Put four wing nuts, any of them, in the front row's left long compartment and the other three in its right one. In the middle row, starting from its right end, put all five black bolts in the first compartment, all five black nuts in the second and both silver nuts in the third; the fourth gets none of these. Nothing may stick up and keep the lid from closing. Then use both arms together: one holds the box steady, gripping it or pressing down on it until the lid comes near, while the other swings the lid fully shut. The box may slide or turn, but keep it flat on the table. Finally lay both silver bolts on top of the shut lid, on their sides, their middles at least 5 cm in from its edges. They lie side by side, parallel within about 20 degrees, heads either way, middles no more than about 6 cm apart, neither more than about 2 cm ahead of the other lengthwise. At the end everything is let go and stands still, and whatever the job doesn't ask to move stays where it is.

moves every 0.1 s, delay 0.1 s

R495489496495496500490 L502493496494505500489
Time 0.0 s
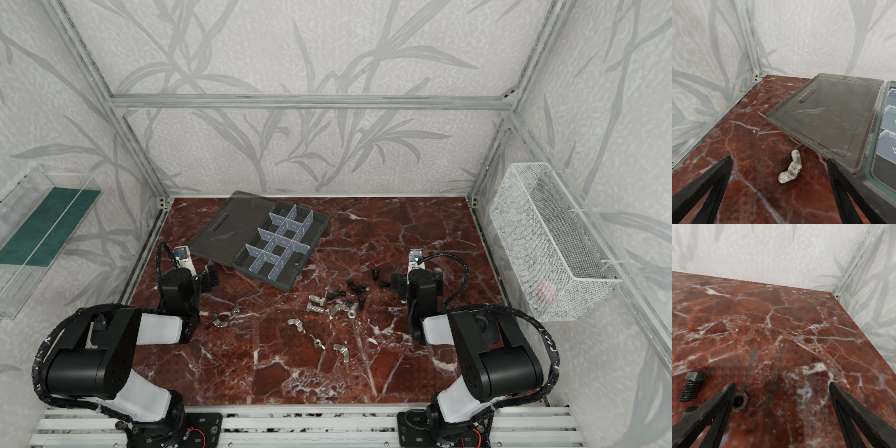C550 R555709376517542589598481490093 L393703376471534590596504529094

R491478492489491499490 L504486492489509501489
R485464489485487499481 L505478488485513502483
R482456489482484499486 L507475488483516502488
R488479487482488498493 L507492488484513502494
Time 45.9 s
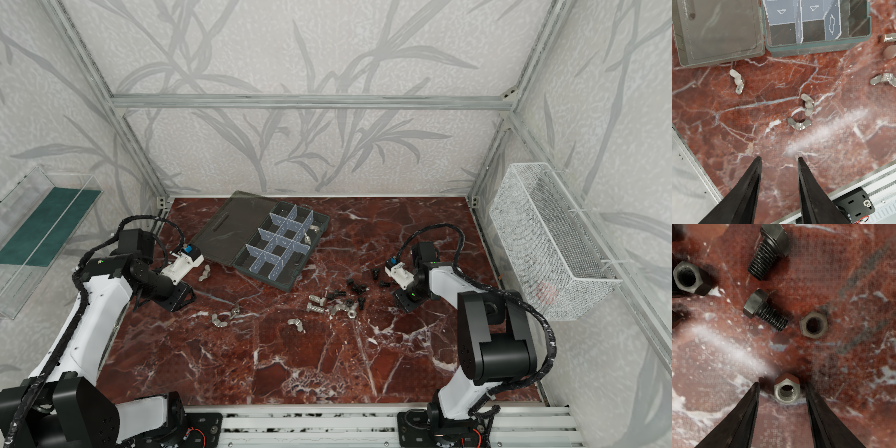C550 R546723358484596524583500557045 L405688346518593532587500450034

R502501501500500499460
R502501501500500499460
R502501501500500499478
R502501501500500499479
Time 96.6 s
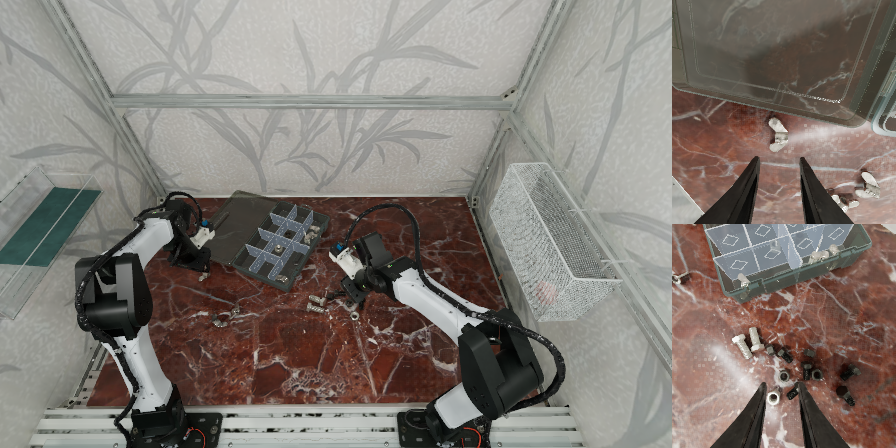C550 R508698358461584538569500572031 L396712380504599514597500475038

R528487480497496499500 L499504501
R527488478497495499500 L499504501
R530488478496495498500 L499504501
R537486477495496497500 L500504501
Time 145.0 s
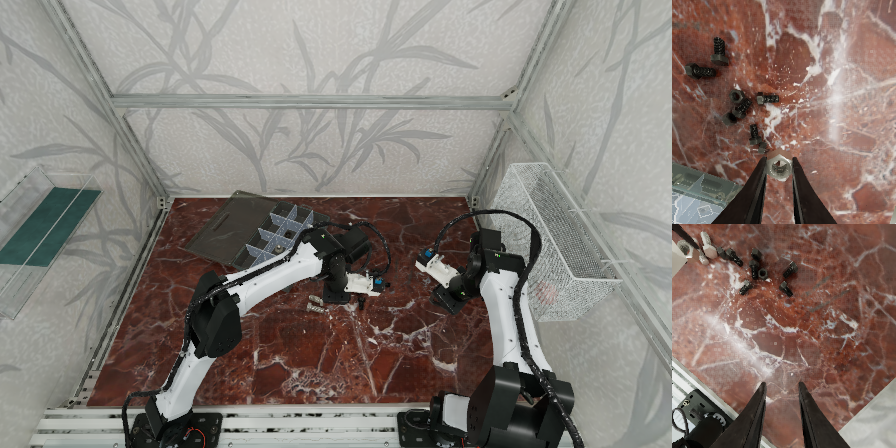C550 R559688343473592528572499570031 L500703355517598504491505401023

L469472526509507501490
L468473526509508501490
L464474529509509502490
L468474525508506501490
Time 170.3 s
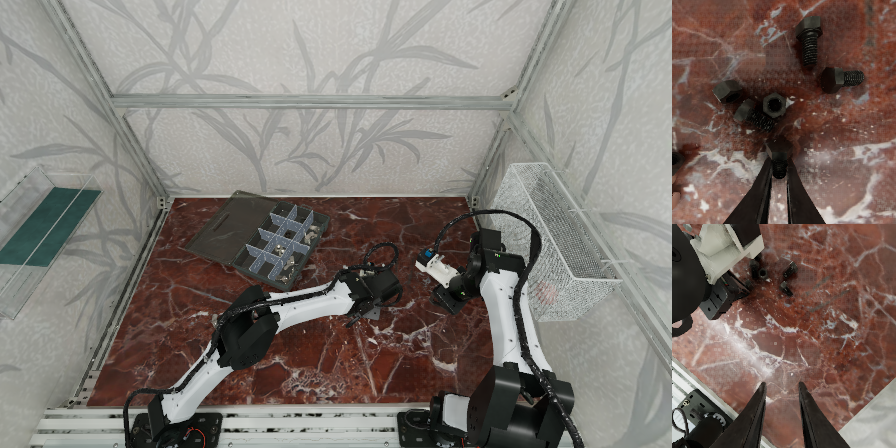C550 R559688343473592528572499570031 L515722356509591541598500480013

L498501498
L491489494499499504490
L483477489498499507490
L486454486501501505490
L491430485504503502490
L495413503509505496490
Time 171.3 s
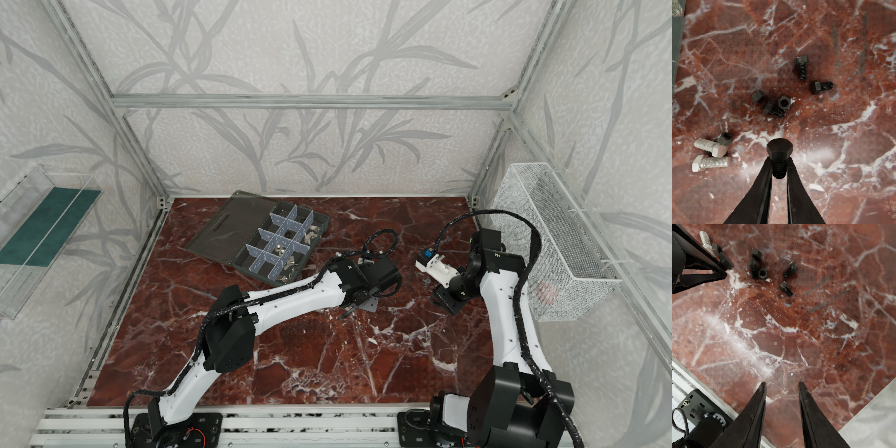C550 R559688343473592528572499570031 L512703356510590543597502474013

L481462546510503493490
L489467533508503494490
L493469529508504493490
L493469529508505493490
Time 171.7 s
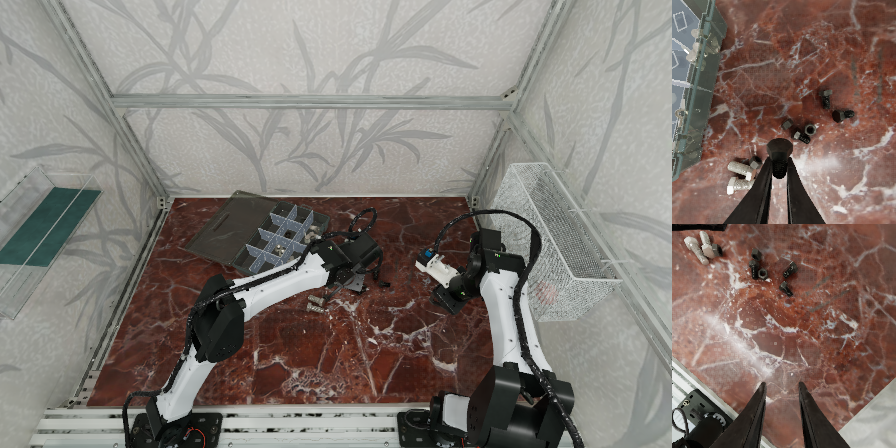C550 R559688343473592528572499570031 L503701370509588547597503475013

L490470533509506492490
L492468529508504492490
L490466533509503492490
L492464534510504492490
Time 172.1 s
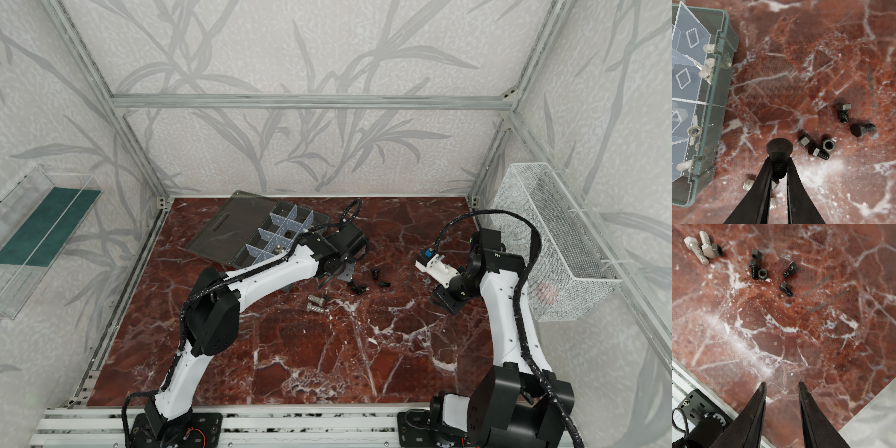C550 R559688343473592528572499570031 L496702378511587549596503473013

L490466538511505492490
L493467530510504492490
L491466533510504492490
L492465534510504492490
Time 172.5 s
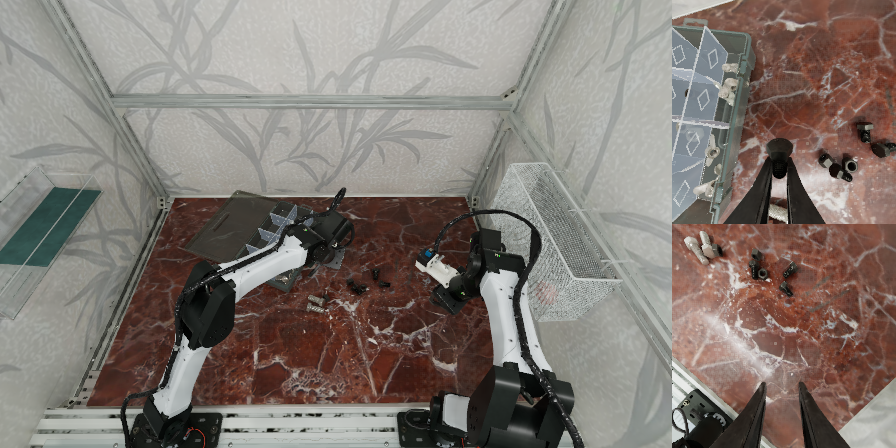C550 R559688343473592528572499570031 L490703388512585551596503472013

L491464538511505492490
L494465533510504493490
L493467535511504493490
L495469537511504493490
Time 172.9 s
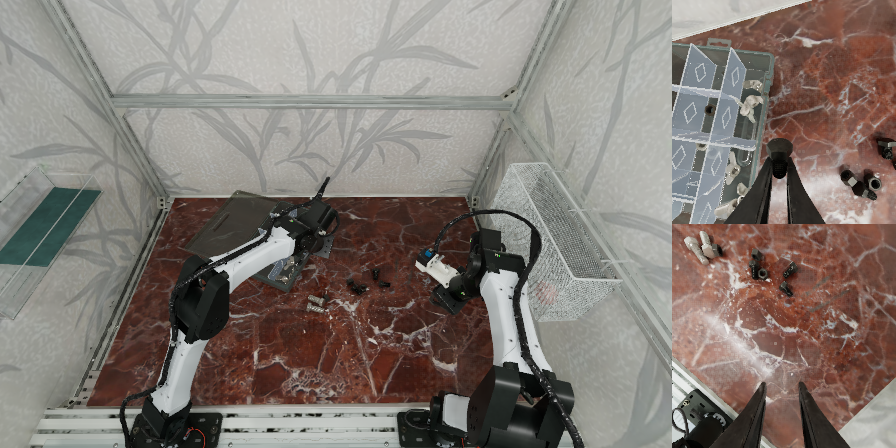C550 R559688343473592528572499570031 L483701397514583553596503471013

L493470543511504493490
L496472537510504494490
L495476539510503494490
L495480539509504495490
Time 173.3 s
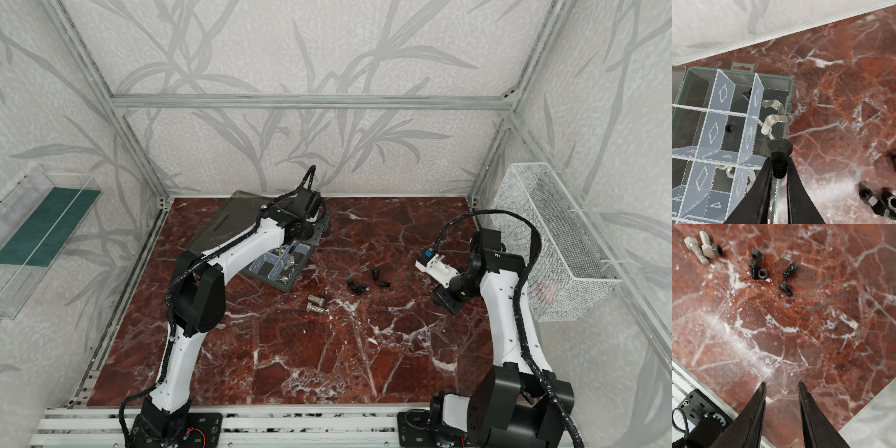C550 R559688343473592528572499570031 L476699406516581557596502471013

L493479544510504494490
L495478538510504495490
L494478539511503494490
L496477542512503494490
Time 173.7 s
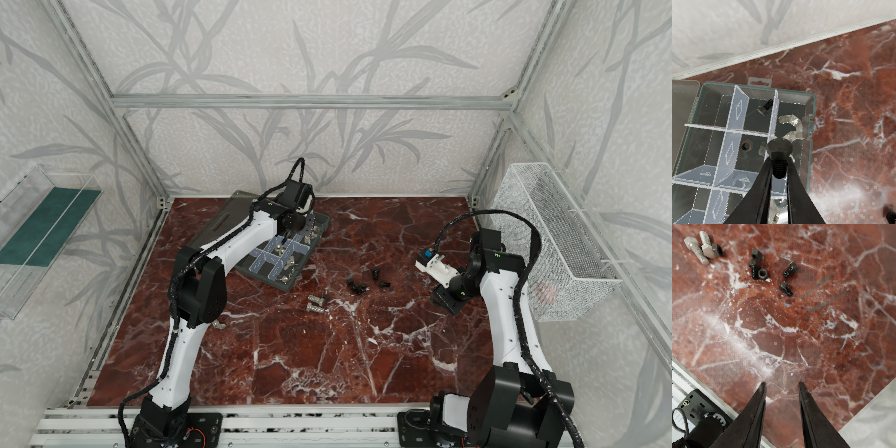C550 R559688343473592528572499570031 L470701416516579558596502471013

L497478548513503493490
L498478540512502494490
L499487538511502495490
L502494537511502495490
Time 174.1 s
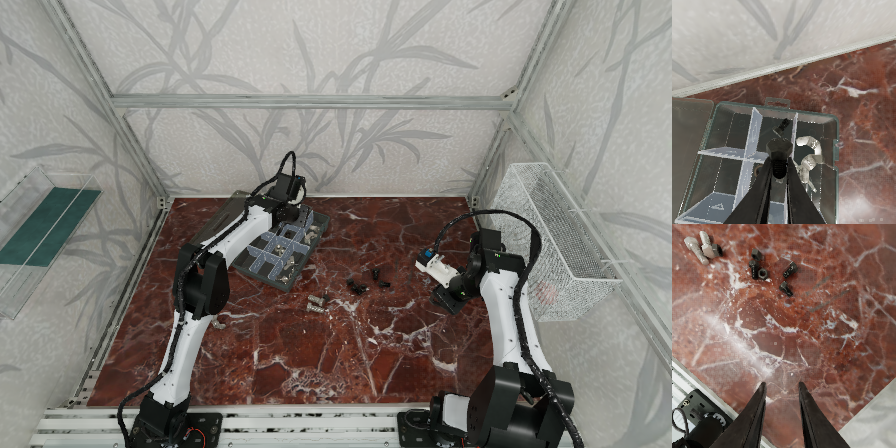C550 R559688343473592528572499570031 L465703426517577562596501472013

L506493534511502495490
L507501528510502495490
L509504524509502496490
L512499524509502496490
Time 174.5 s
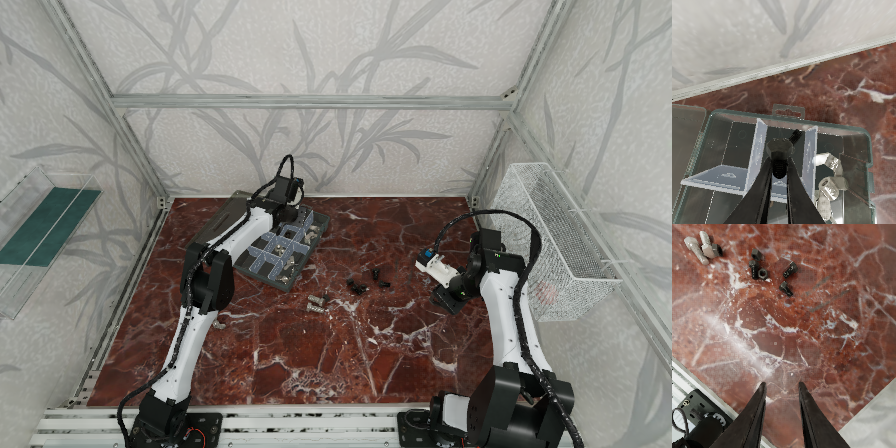C550 R559688343473592528572499570031 L464711432518576563596501471013

L512499522508502496490
L510496516506502496514
L508493510505502497506
L507493508504502497500
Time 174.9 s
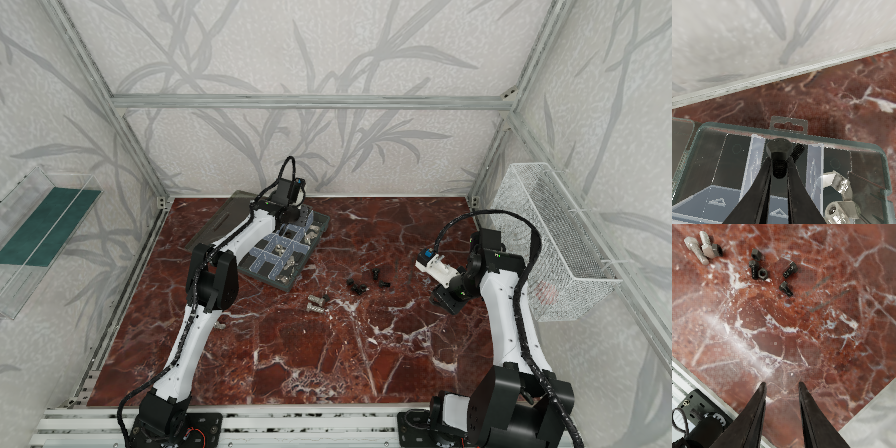C550 R559688343473592528572499570031 L466712436520573566596501471022

L506493507504501498500
L506493507504501498500
L506493506503501498500
L506493506503501498500
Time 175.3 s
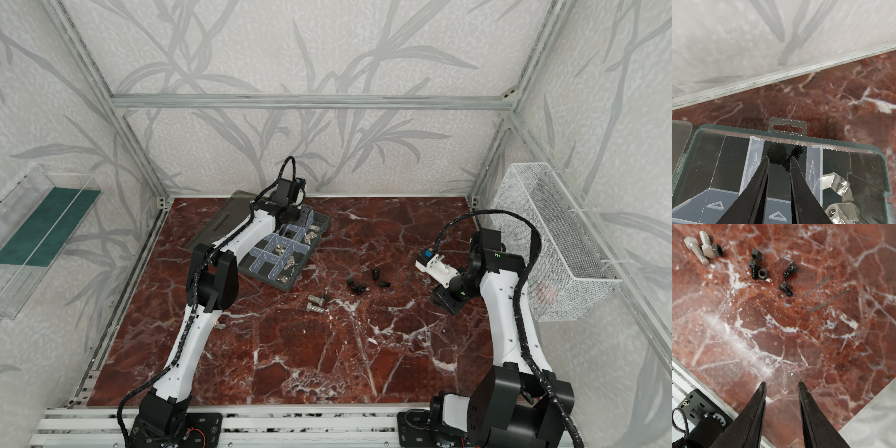C550 R559688343473592528572499570031 L466713436520573566596501470019

L500487500498496498500
L495481493493491498500
L492457489495487496506
L490435487499484493506
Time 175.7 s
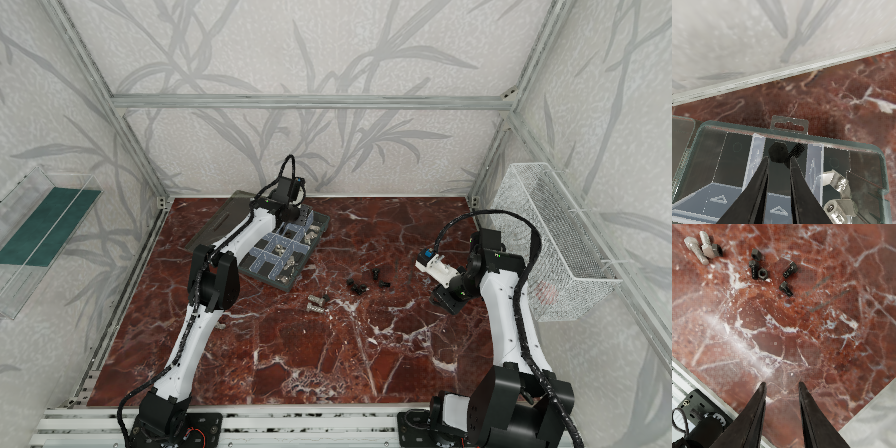C550 R559688343473592528572499570031 L465710435517576563597499475021

L487439477499484493514
L485437469500484493511
L483435464502485493506
L489443477505488493500
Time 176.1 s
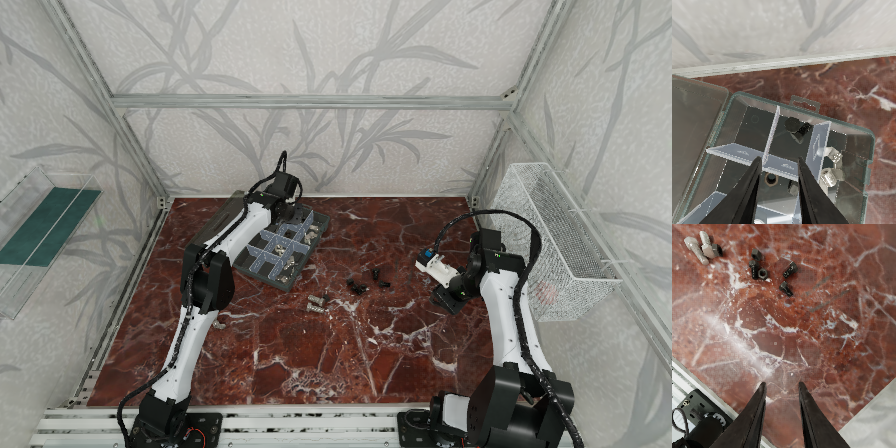C550 R559688343473592528572499570031 L458703425509581558599497490034

L490457477503489494510
L489470473501489494510
L485478464498487495506
L490472473501489495500
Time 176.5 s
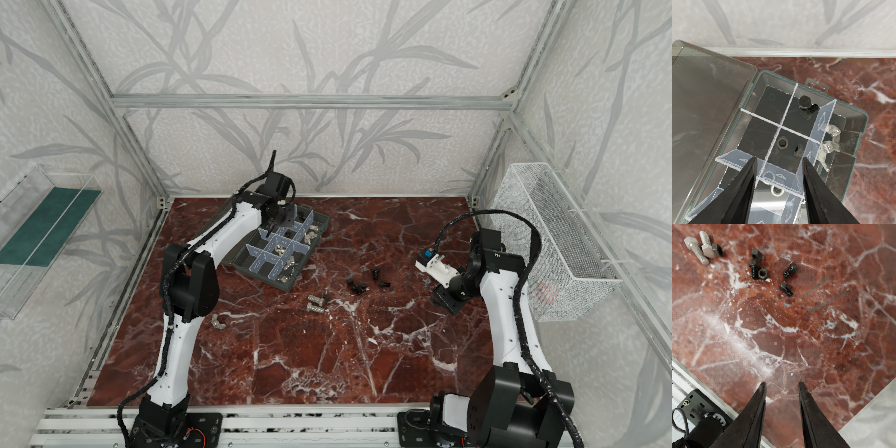C550 R559688343473592528572499570031 L453702414504585553600495501043

L490466475502488495500
L489468471500488495500
L485475462497487496500
L489476468498489497500
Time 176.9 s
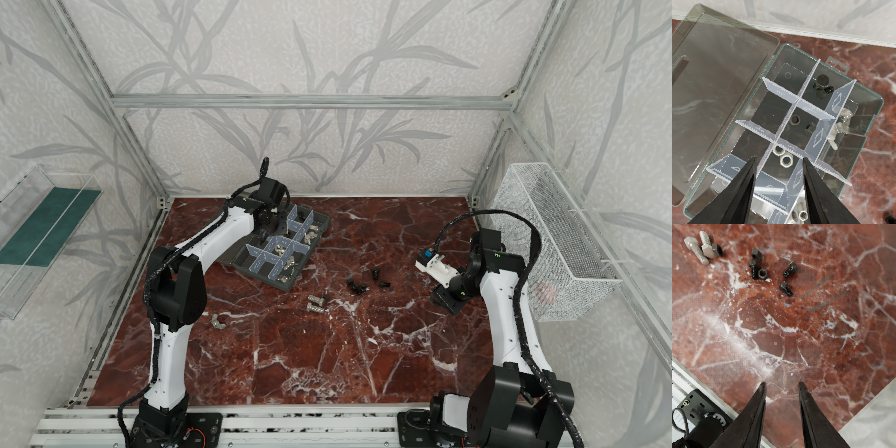C550 R559688343473592528572499570031 L448699405500587549599494512044

L488477467498488497500
L487478465498488496500
L484480458496487496500
L487478467498489497500
